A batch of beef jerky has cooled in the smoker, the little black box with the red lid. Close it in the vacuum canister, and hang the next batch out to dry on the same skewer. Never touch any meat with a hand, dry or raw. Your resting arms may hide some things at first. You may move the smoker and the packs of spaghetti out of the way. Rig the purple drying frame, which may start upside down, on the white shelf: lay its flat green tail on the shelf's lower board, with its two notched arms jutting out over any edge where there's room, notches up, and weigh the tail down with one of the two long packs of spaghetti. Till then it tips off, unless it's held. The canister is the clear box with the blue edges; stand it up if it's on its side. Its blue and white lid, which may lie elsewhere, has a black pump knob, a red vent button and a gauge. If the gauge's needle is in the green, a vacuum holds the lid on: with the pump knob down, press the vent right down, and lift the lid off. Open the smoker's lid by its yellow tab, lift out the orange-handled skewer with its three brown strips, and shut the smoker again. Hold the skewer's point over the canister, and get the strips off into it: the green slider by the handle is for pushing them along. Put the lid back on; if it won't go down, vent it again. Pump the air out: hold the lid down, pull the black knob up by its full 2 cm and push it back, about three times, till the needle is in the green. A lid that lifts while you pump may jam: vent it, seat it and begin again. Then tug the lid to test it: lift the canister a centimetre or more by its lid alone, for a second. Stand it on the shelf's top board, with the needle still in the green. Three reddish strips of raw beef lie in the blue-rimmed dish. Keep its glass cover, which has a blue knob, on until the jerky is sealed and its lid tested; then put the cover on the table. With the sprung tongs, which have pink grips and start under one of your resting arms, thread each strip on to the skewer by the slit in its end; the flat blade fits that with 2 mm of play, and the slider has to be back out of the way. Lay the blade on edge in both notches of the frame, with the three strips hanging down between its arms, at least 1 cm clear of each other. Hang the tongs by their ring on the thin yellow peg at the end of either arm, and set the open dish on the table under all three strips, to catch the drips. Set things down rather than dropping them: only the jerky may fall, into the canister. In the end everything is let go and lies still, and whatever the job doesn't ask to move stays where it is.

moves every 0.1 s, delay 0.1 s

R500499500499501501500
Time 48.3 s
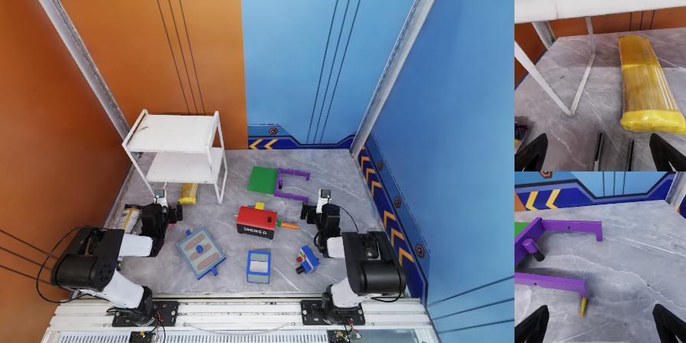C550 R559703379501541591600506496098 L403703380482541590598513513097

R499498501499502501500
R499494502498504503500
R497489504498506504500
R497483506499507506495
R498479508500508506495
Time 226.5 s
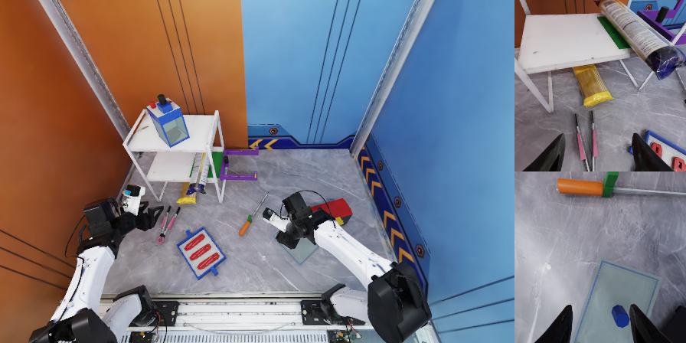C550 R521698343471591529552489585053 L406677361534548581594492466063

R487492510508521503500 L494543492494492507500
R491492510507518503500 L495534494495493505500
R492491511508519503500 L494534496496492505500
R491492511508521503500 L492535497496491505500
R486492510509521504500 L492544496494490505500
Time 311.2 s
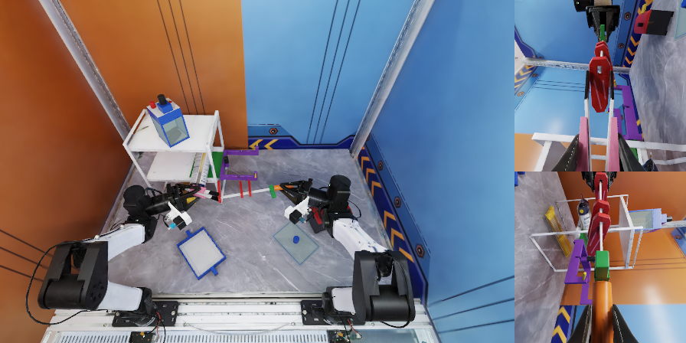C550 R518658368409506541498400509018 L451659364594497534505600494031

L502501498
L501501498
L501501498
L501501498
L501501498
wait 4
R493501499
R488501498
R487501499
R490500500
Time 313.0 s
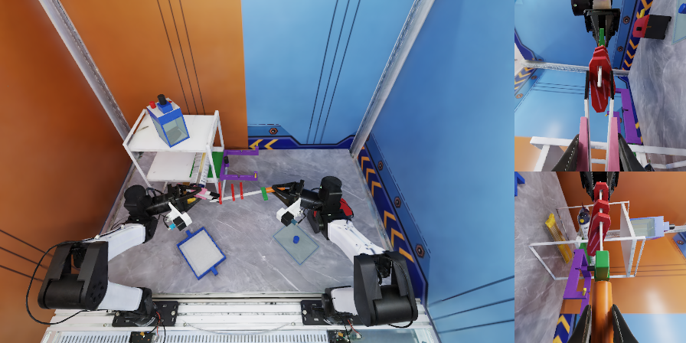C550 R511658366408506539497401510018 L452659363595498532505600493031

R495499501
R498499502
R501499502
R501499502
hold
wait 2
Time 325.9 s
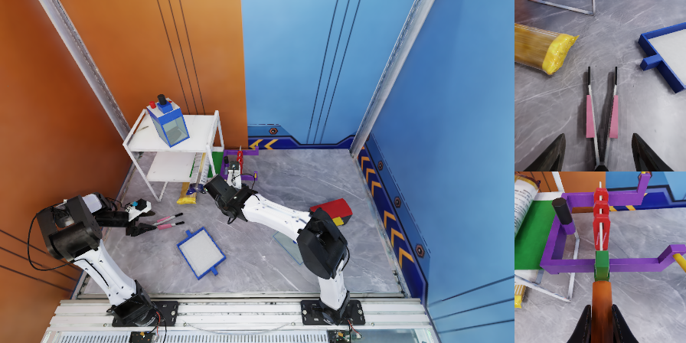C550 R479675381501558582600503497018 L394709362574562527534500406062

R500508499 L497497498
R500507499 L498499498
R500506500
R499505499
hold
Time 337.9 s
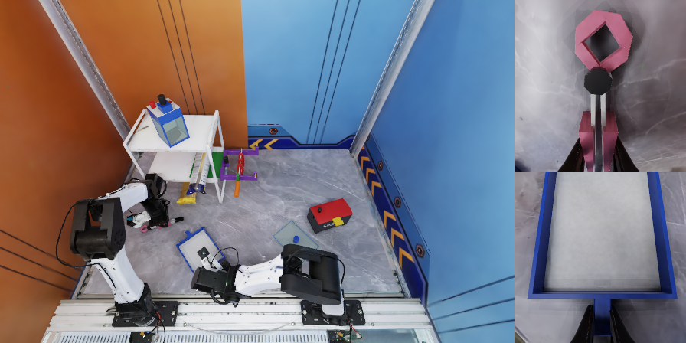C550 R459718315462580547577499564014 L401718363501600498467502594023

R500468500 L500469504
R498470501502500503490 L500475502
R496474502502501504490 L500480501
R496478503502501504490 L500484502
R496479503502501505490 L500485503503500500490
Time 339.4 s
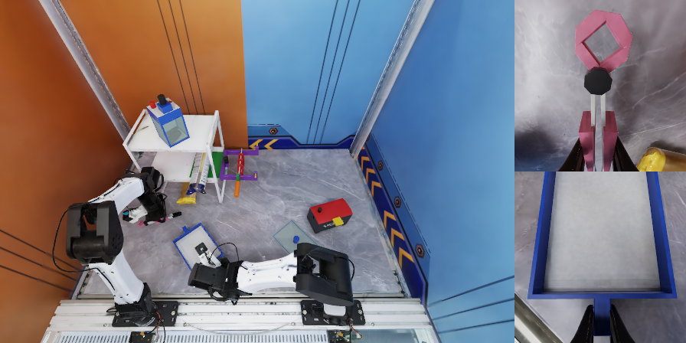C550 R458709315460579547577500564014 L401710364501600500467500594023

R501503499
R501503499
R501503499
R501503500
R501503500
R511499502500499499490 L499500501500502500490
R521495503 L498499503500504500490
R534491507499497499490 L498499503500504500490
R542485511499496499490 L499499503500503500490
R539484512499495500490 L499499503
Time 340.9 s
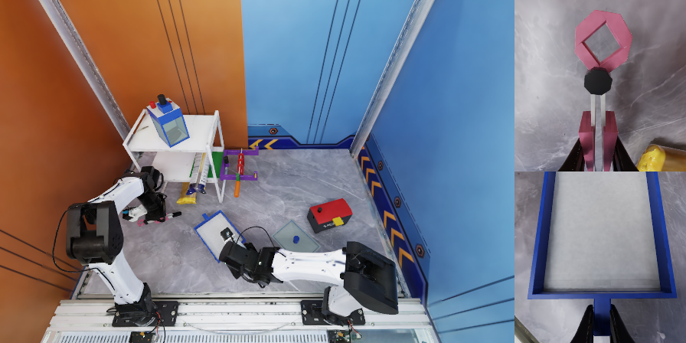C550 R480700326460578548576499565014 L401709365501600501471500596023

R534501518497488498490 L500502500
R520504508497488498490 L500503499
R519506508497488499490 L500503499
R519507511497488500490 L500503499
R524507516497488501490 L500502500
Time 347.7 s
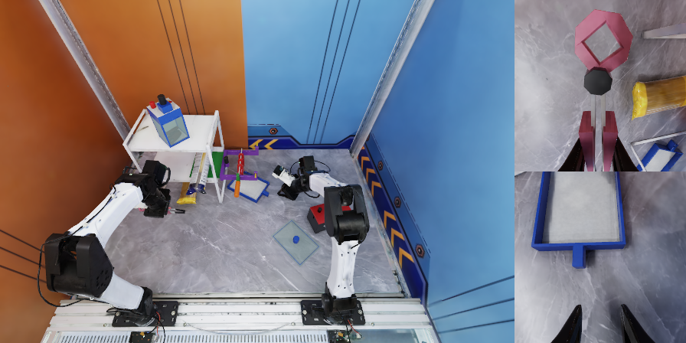C550 R524710399444577532552502586035 L411689362491597523508478597023

R514480497 L510480491514521515490
R508480500503499498500 L510480495516520516490
R505481500503499498500 L510482498516520516490
R505481501503499498500 L511484499517519516490
R505483501 L511485500518519516490
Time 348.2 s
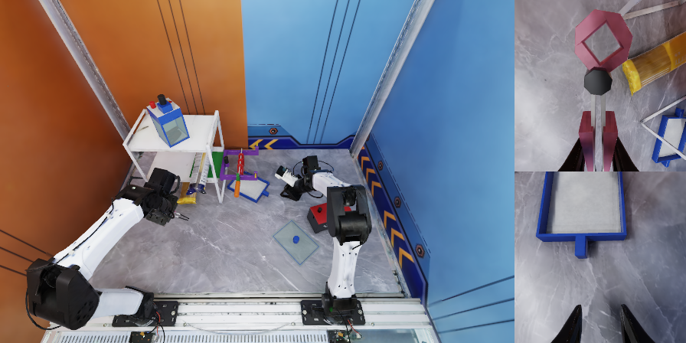C550 R527709398444577530550502586035 L419683357487591539538468587023

R505490501 L511485501519518516490
R504499500 L512484503520517516490
R503505499 L513484504521516516490
R501505499 L514485504522516516490
R501505500 L515485505523515516490
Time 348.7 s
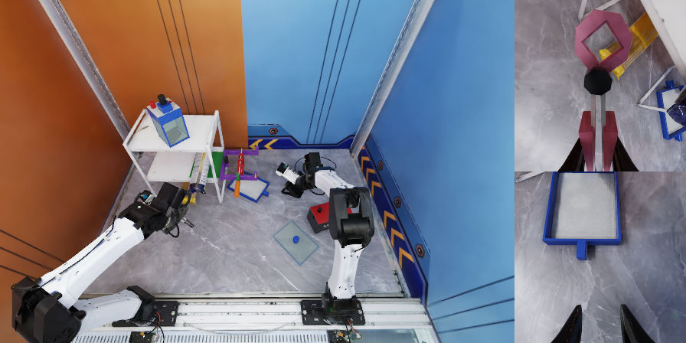C550 R528704398444577532550500587035 L427680354487581557564463567023

R501504501 L516484506524514515490
R501504501 L517483507525513515490
R501504501 L518483507526512514490
R501504501 L519483506526511514490
R500504501 L520483507527510513490
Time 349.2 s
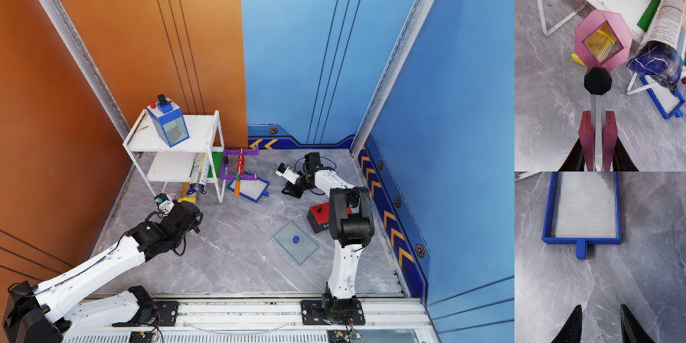C550 R528704398445577532550500587035 L436680352491566574584465542023

R500503500 L522483507528509512490
R500503500 L524482507529508511490
R500503500 L526482506529506509490
R500503500 L527482507529505508490
R500503500 L526484507527503507490
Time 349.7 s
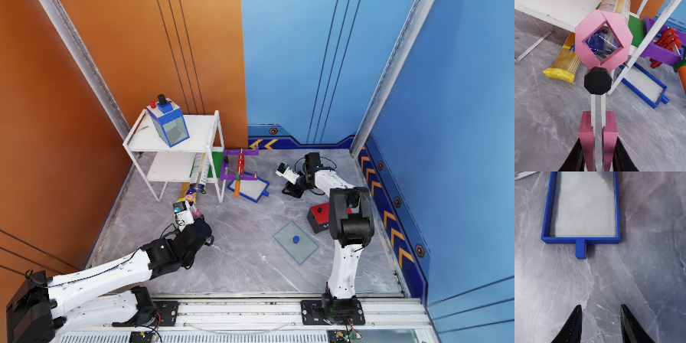C550 R528704398445577532550499587035 L448681351498546589595473516023

R500503500 L524484507525502505490
R500503500 L523482506524501502490
R500503500 L521483505522500501490
R500503500 L520484504521499500490
L520485504519499499490
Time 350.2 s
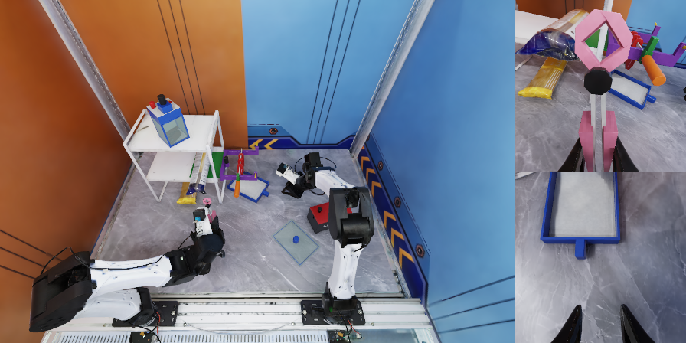C550 R528705398445577532550499587035 L460683352503527596599484501023

L519485504518498497490
L519486504517498497490
L521487504517498496490
L523487505516498495490
L530485509515498493490
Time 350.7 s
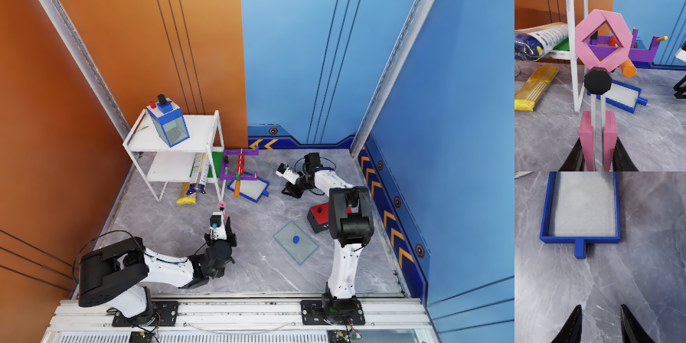C550 R528705399445577532550500587035 L470688354505513599600493496023

L535482512514498491490
L527482510511497491490
L525486513508497492490
L524490516506497493490
L529494521505497494490
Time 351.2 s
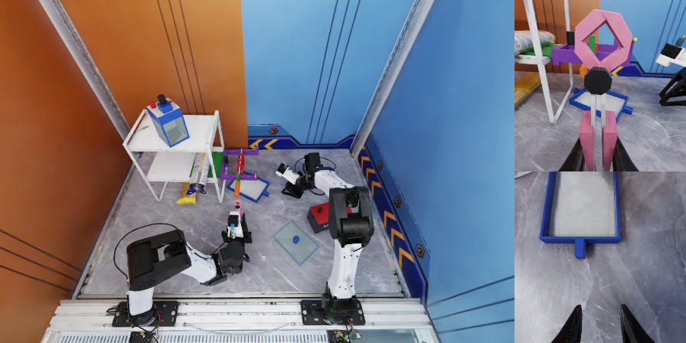C550 R528705399445577532550500587035 L484688359506504600600492494023

L527497526504498495490
L524497531503498496490
L515496527502499497490
L512496526
L510497523
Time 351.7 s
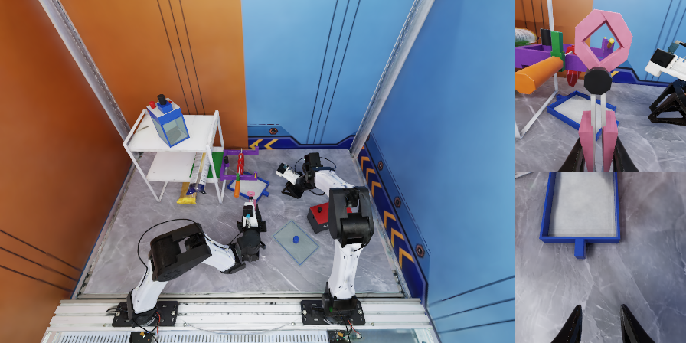C550 R528705399445577532550500587035 L495689370504501600599488496023

L510496524
L508496522
L505496515
L504496512
L503496510
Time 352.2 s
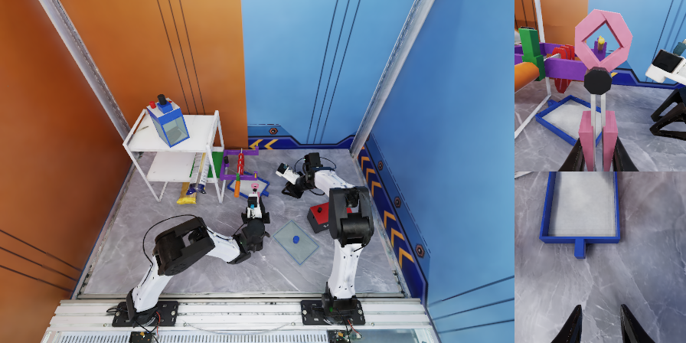C550 R528705399445577532550500587035 L498689378504501600599489496023

L503495511502500498490
L501494511503500498490
L501493510503500498490
L501493510502500498490
L501491510502500497490
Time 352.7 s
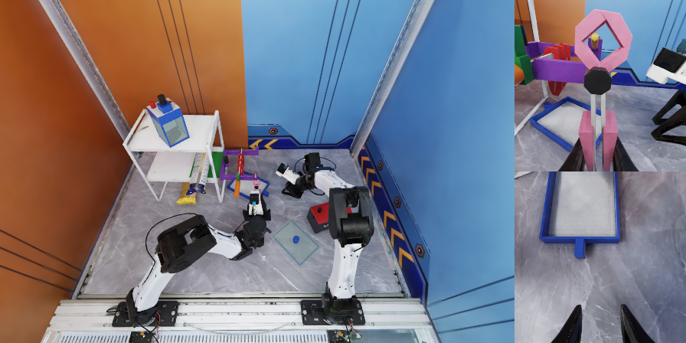C550 R528705399445577532550500587035 L499689381505502600599489496023

L501491507502500497490
L499493505502500497490
L499495503502500497490
L499495502503500497490
L499494502503499497490
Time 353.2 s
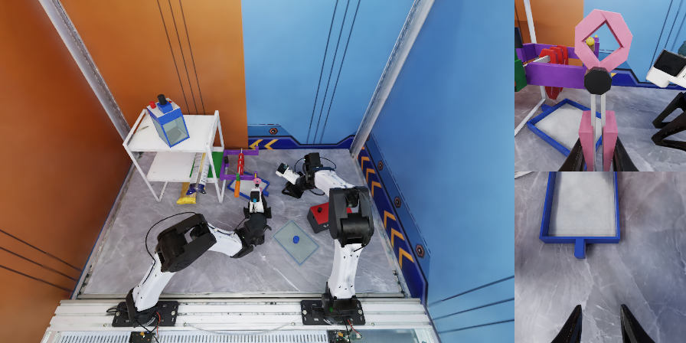C550 R528705399445577532550500587035 L500689383505502600599490495023

L498493502503499497490
L498491502503499496490
L498491501503499496490
L499493501502500497490
L500495500
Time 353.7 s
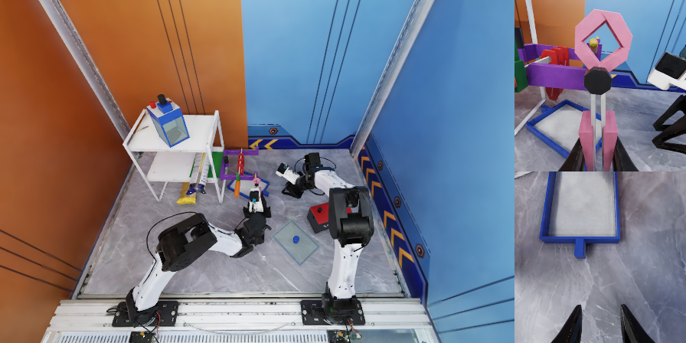C550 R528705399445577532550500587035 L500688384505500600599488495023

L500498500
hold
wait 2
L499500503
L498500505
L498501506
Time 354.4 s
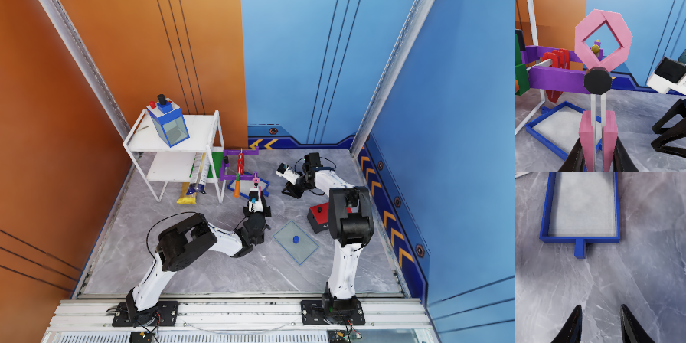C550 R528705398445577532550500587035 L499687384504499600599487496023

L499502507
L500503507
L501504506
L501506503
L501506502
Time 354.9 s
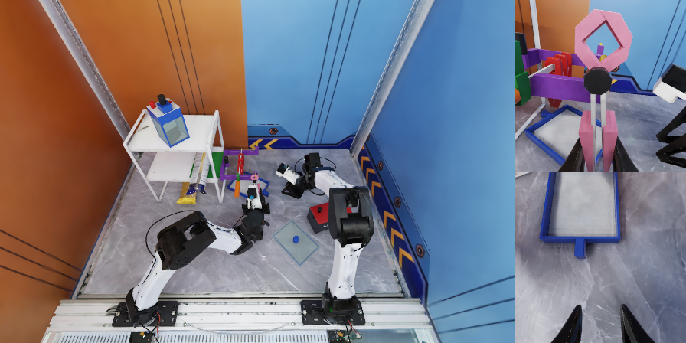C550 R528705398445577532550500587035 L498686386504499600599486496023

L501506502
L501506502
L501506502
L501505501
L501504499
L502503499
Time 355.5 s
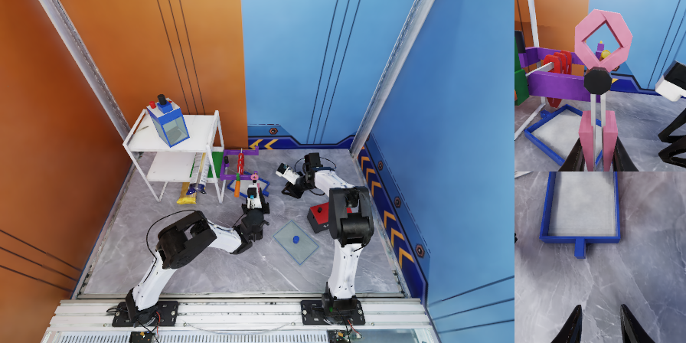C550 R528705398445577532550500587035 L498687387504499600599486496023

L501502499
L501502499
L501502499
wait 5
L501502500
L502503501
L502502501
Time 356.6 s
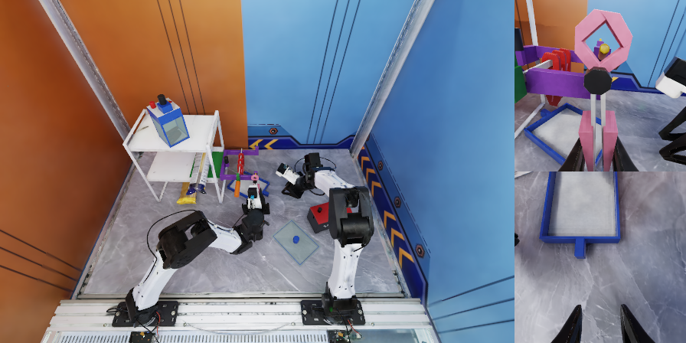C550 R528705398445577532550500587035 L498688387504500600599487496023

hold
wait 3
L500499503
L500500505
L500501507
L499502508
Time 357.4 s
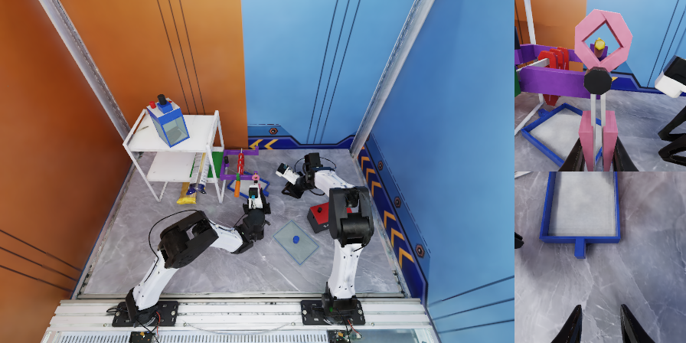C550 R528705398445577532550500587035 L499689388504499600599487496023

L498502507
L497502506
L497501504
L498501503
L498501502
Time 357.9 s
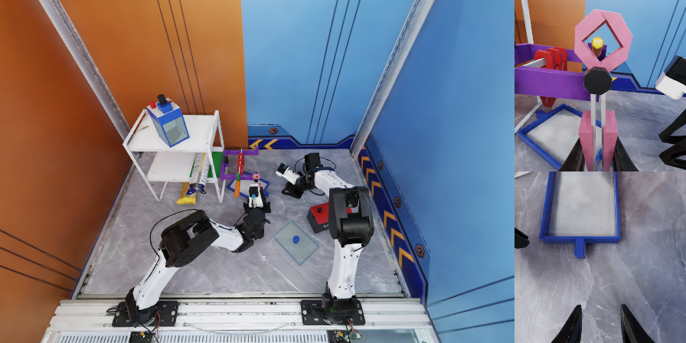C550 R528705398445577532550500587035 L499689389505499600599487495023

L498501502
L498501502
L498501502
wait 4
L500501502
L500503505
L500503505
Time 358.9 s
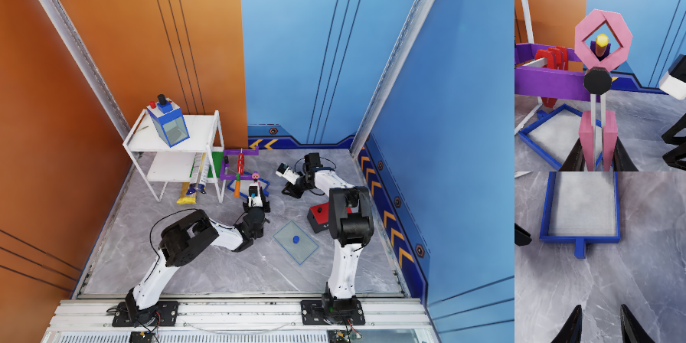C550 R528705398445577532550500587035 L499689390504500600599487496023

L499505504
L499506502
L500504501
hold
hold
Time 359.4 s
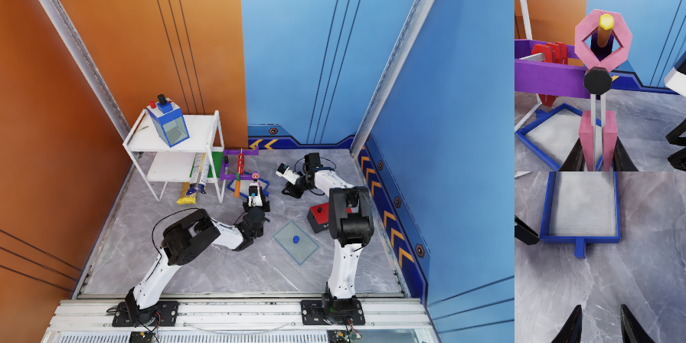C550 R528705398445577532550500587035 L499691391504500600599487496023

hold
hold
hold
hold
hold
hold
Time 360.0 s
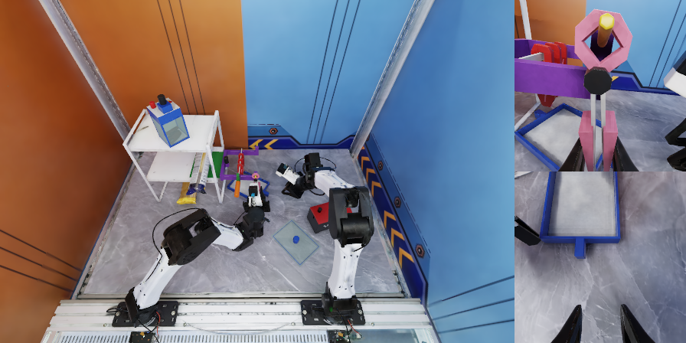C550 R528705398445577532550500587035 L499691391505499600599487495023

L500501500500499501540
L500501500500499501540
L500501500500499501535
L499500499500500501506
L500497499
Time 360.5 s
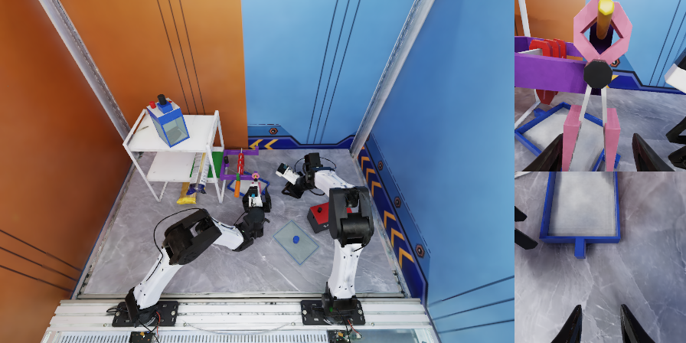C550 R528705398445577532550500587035 L499692391505500600599487495064

L500497499
L500497499
L500497500
L499497491
L499498482
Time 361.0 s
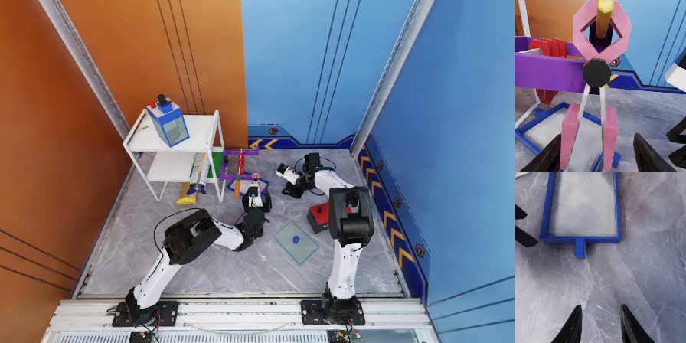C550 R528705398445577532550500587035 L499692391505500600599488495066

L497498473
L497494469
L498487470502499497500
L497480476503498495500
L495479482503498494500
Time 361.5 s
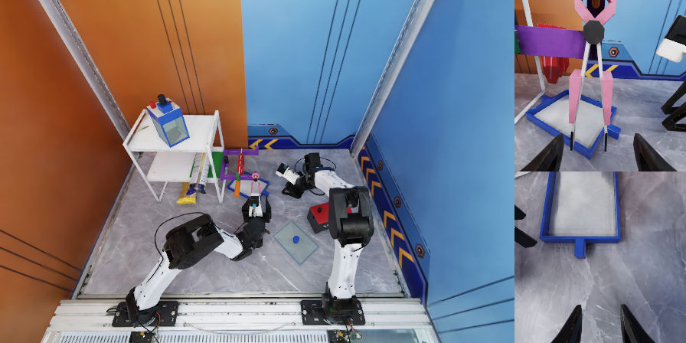C550 R528705398445577532550500587035 L499697382506502600600492494066

L494482485502498495500
L494485487502498496500
L495486488502498496500
L496486488502499496500
L496486488502499496500
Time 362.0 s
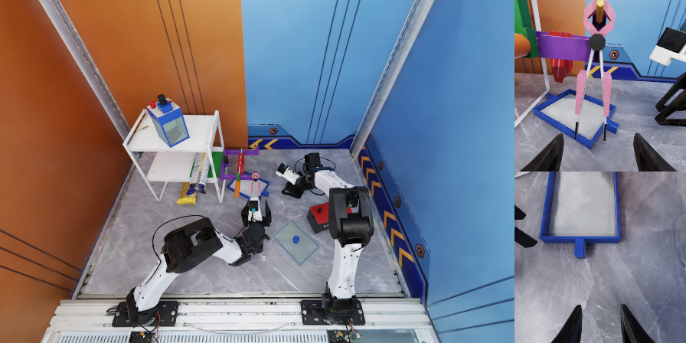C550 R528705398445577532550500587035 L498695378505501600599491496066

L496486489502499496500
L497485492502499496500
L497486494501499496500
L497486496501499497500
L497487496501500497500
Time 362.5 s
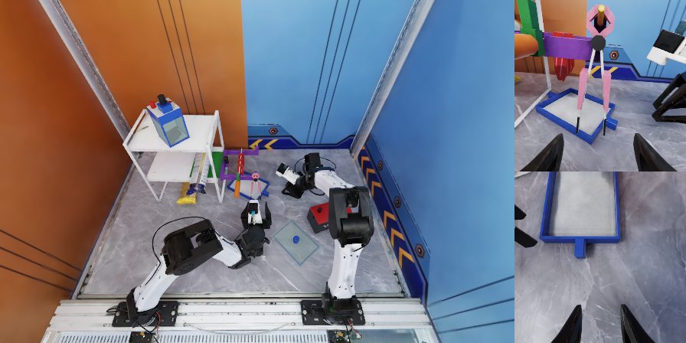C550 R528705398445577532550500587035 L498695375504501600599490496066

L498489496
L498490496
L499490497
L499493499
L499498500
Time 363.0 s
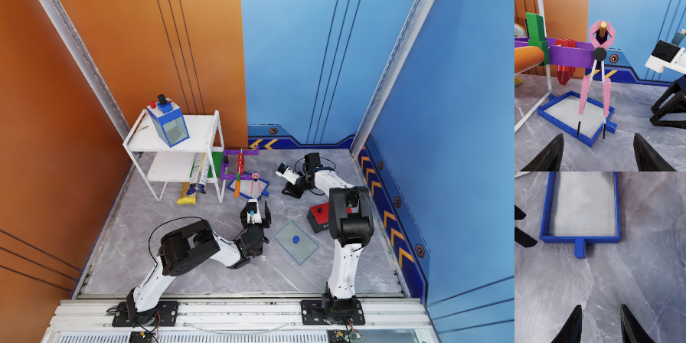C550 R528705398445577532550500587035 L498692375504500600599488496066

hold
L499502500
hold
hold
hold
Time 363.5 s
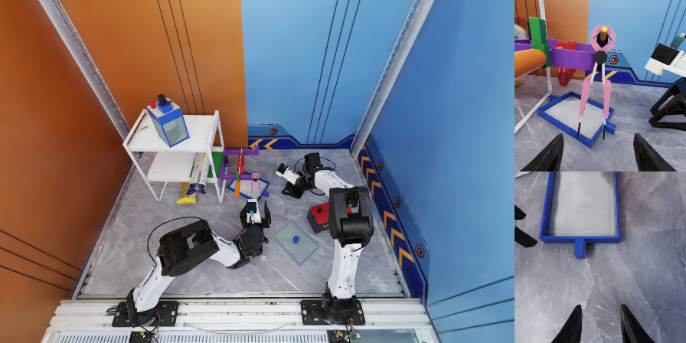C550 R528705398445577532550500587035 L498691374504500600599488496066

hold
hold
hold
hold
hold
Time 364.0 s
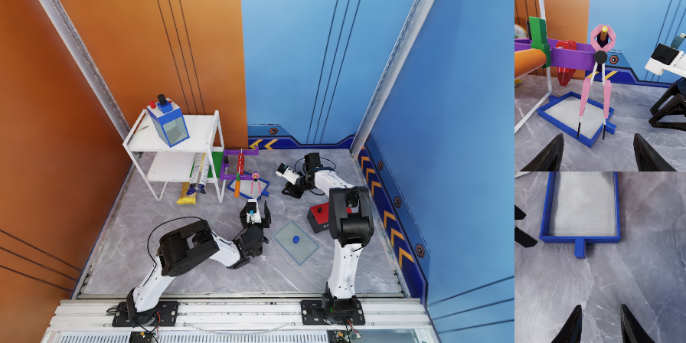C550 R528705398445577532550500587035 L498691374504500600599487496066

hold
hold
hold
hold
hold
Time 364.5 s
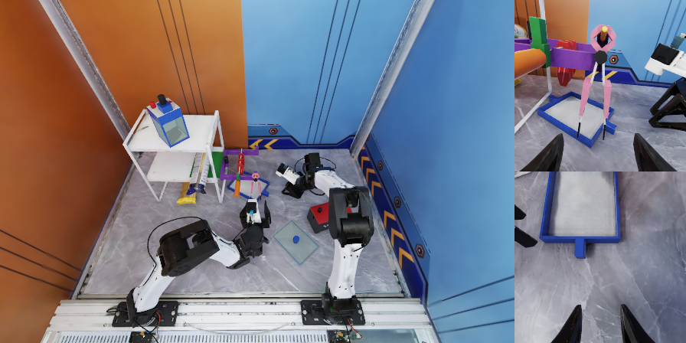C550 R528705398445577532550500587035 L498691374504500600599487496066

done
